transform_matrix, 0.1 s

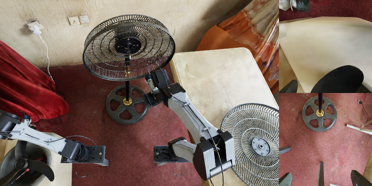R 257 -125 118, 36 16 -92, 45 -89 2, 89. L 123 667 -174, -2 26 -96, -1 -96 -26, 81. Camera -99 -42 842, 47 -1 -88, -1 -100 1
right matrix: 0.814 0.453 0.364 0.257 0.422 -0.891 0.164 -0.125 0.399 0.020 -0.917 0.118; gripper: 0.089
left matrix: 1.000 -0.008 -0.023 0.123 -0.001 -0.965 0.264 0.667 -0.024 -0.264 -0.964 -0.174; gripper: 0.081

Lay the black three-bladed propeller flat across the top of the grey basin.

right gripper: 0.090
left matrix: 1.000 0.008 -0.003 0.126 0.008 -0.964 0.265 0.669 -0.001 -0.265 -0.964 -0.173
